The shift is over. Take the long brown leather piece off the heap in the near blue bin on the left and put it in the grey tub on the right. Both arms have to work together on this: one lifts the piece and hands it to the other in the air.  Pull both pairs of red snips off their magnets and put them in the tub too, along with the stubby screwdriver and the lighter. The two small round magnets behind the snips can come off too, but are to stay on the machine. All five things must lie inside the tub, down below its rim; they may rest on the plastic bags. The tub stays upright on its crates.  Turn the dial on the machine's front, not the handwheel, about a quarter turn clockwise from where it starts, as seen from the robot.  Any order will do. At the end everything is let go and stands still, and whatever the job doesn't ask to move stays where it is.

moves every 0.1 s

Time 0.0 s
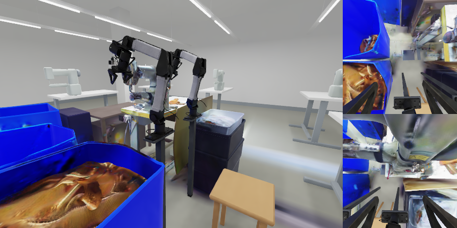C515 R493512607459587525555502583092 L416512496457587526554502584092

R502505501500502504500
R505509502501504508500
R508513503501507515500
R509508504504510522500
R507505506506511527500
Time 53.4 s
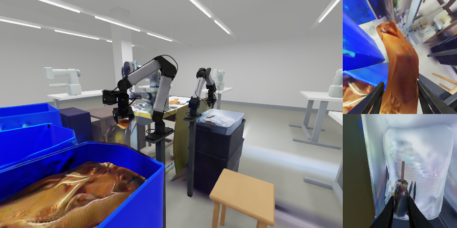C515 R610589654514598517579500439027 L428570474478586545590500543066

R531514518506497497490 L518494542504507501490
R527510516506497498490 L514494533503505501490
R523512515506497498490 L515494531504505501490
R519513516507496497490 L517494533504506501490
R519519518507496497490 L522495540505509502490
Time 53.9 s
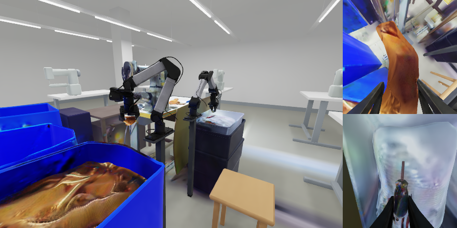C515 R617600654514598516578499438027 L435570488485586549595498531066

R516515516507496498490 L517494531504506502490
R514513515506496498490 L517495529505506502490
R514509516507496497490 L518495531505507502490
R514510517507496497490 L524496537506510502490
R513507515506496498490 L518495529505507502490
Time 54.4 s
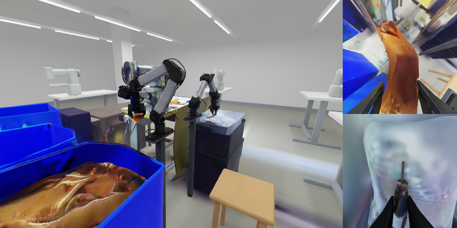C515 R620609654515598517579499438027 L445570501494584553599497516066

R511501514506497498490 L518494527506506502490
R510496513506497498490 L520495529506507502490
R508497512505497498490 L526495535507511502490
R507497511504497499490 L519495528507508502490
R506497510504497499490 L517494528507507502490
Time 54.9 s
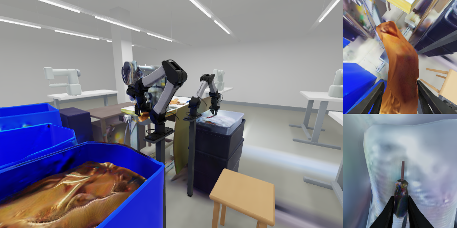C515 R621609656515597519579499439027 L455570511503583556600495501066

R506497509504497499490 L519494530508508502490
R504497507503498500490 L526494536509511502490
R502498505 L519493528508508502490
R501498503 L518493529508507502490
L518493532509508502490
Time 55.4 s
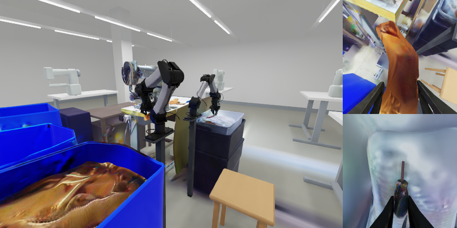C515 R622609658515596522580501440027 L466570521512581558599495486066

L525495538509512502490
L518495531508509501490
L518493532509508501490
L519491535510509502490
L526490541511512502490
